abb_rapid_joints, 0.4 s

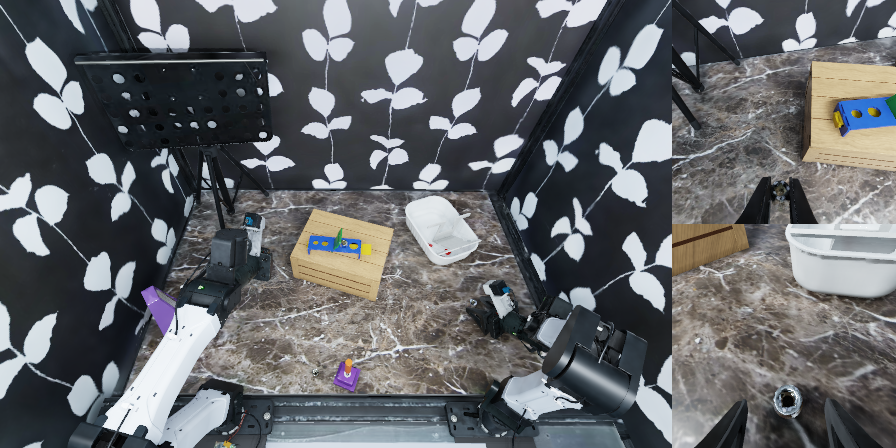R joints -39 85 23 -4 -55 -60, 268 -339 33, 69 49 -53, 56 -83 -3, 58. L joints -12 57 48 -26 -1 0, 319 241 219, 80 -15 -58, -19 -98 0, 12. Camera -120 63 871, 63 0 -78, 1 -100 1
T_ROB_R: MoveAbsJ [-39.1,84.6,22.5,-3.9,-54.6,-60.3], vmax, fine, tool0;
T_ROB_R: g_MoveTo 58.0;
T_ROB_L: MoveAbsJ [-12.2,56.9,48.1,-26.0,-0.6,-0.2], vmax, fine, tool0;
T_ROB_L: g_MoveTo 12.4;

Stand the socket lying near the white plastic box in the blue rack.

T_ROB_R: MoveAbsJ [-39.1,88.7,20.0,3.2,-54.5,-60.1], vmax, fine, tool0;
T_ROB_R: g_MoveTo 59.0;
T_ROB_L: MoveAbsJ [-23.6,58.6,43.4,-10.2,-1.5,-0.3], vmax, fine, tool0;
T_ROB_L: g_MoveTo 5.6;
